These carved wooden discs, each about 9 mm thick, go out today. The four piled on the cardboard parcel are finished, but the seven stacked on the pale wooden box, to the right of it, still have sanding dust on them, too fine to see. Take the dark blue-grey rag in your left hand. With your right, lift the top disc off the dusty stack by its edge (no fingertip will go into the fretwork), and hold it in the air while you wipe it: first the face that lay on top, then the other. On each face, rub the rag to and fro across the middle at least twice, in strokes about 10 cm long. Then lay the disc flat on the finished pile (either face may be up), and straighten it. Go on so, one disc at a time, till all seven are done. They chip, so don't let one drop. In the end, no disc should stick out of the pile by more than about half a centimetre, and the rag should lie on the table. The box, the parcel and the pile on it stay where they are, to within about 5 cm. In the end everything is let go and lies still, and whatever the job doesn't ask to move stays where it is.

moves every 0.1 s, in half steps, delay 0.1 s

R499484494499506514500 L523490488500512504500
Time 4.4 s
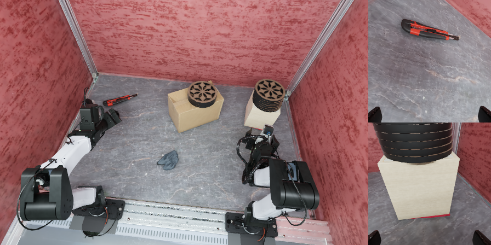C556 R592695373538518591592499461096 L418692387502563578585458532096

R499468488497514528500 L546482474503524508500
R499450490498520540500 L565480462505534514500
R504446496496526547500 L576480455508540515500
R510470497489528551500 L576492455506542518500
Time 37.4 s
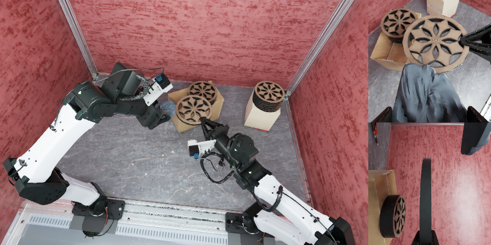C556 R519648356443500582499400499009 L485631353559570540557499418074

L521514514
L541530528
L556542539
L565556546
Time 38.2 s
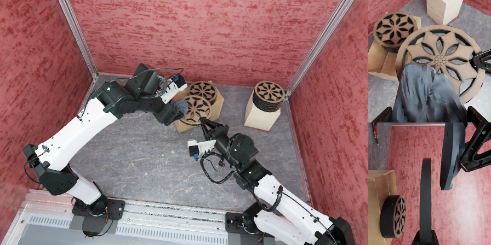C556 R518648356443500582499400500010 L498641363559570540557499418074

L558550537
L513542507
R500494500 L469534475
R500490500 L439532452
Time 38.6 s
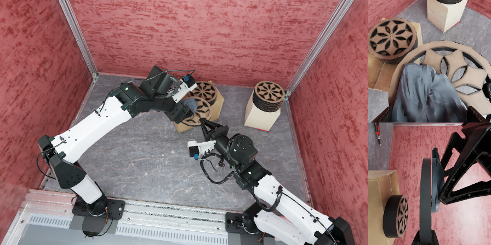C556 R518651356442503582498400502010 L503646367561568541557499418074

R500480502504502504492 L469520471
R502478502506502503492 L514516503
R502482502 L553520533497500506490
R502486502 L571522545497500506490
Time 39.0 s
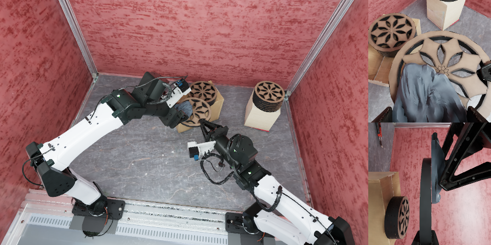C556 R518650356442502582499400501010 L502646366561567541557499418074

R500486502 L573522545497500506490
R500486500 L572522543497498506490
R498486500 L572522543497498506490
R498486500 L570524541495498509490
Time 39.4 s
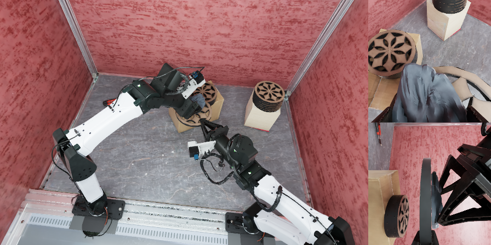C556 R519650356443501582499400501010 L515645375562566542557499418074

R498488500 L568528538493498509490
R498492500 L516536502493498511490
L465544467491498513490
L428544441489500513490
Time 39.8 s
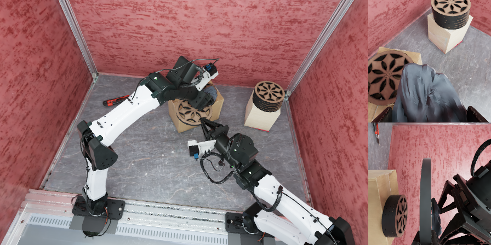C556 R518650356442503582498400502010 L522646381563565543557500418074

R502486500504502504492 L413530430491500511490
R504482502507504505492 L411526430493500511490
R504484502506504503492 L415530434493500511490
R506486503504504504492 L414534438493500511490
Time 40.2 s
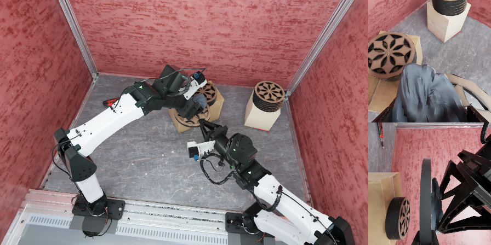C556 R518650356442502581499400502010 L511645370562565543557499418074

R506490503 L412538440493500511490
R504492502 L412540438491502513490
R502492500 L461536470491502513490
R502494500 L512534501489504515490
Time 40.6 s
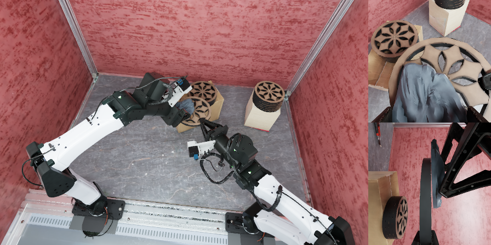C556 R518648356443500582500400499010 L499643364563563545559499419074

L549538527489504515490
R498506498 L566542538489504515490
R493506495496494500492 L566544538489502515490
R491506493498492500492 L566544534489502515490
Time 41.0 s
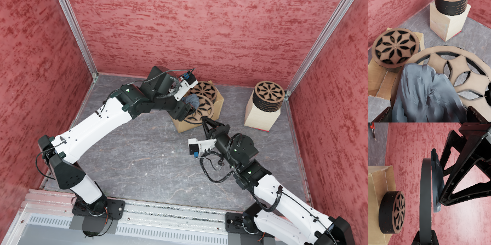C556 R520648357447499584500400499009 L509643372563564545558499419074

R489504493498492500492 L568544534489502515490
R491504493498494498492 L568544534489502513490
R493504495 L566546534489502513490
R498504498 L516548498489502513490
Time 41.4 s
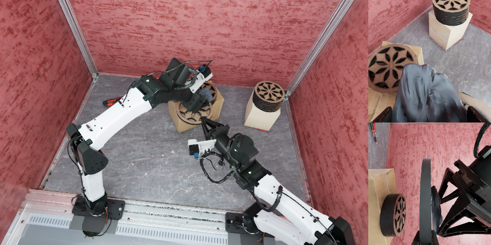C556 R519648356444499583501400500009 L521643380563564544557500418074

R500504500 L466550463489500515490
L430546438489500515490
R504492504 L415534428491500513490
R509486507508506501492 L413530428491502511490
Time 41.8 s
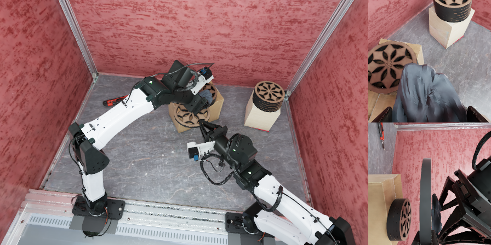C556 R517650355441503580499400503009 L516646376562566543558500418074

R509488507506506501492 L415532432493502509490
R509490507506506501492 L417532434491502511490
R509492507504506502492 L413534436491502511490
R509494507502506502492 L414534438491502513490
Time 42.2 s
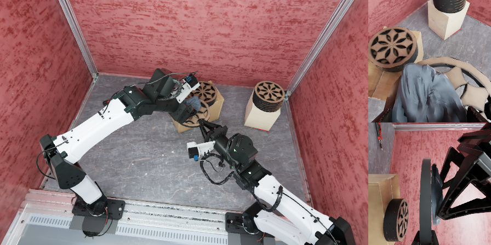C556 R517648355441501581499400500009 L505644367563564545558500419073

R507500505 L422514441489502515490
R504502504 L433492448489504515490
R500510502 L441474453489504515490
R504522516492502499492 L437464450489504513490
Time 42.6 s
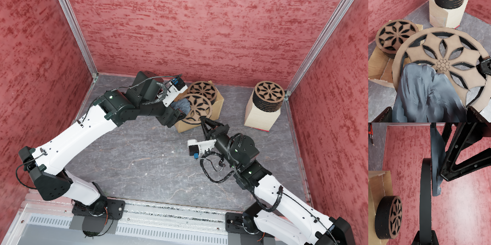C556 R519645356444495583502400496009 L496639362562565545558500419074

R507536533489504495492 L432456444491504511490
R506552546487506493492 L428454441493504511490
R497562534483500490492 L445468449493504509490
R496568541483500490492 L462488461495504507490
